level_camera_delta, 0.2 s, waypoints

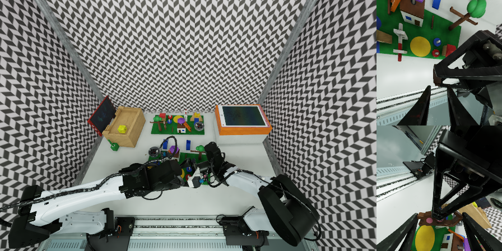R -44 631 222, -95 19 -24, -30 -68 67, 77. L -56 619 203, 36 87 33, 92 -39 2, 28. Camera 795, -1 77 64, 100 1 0

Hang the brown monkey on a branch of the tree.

R500500500500500500489 L504514507499499500499
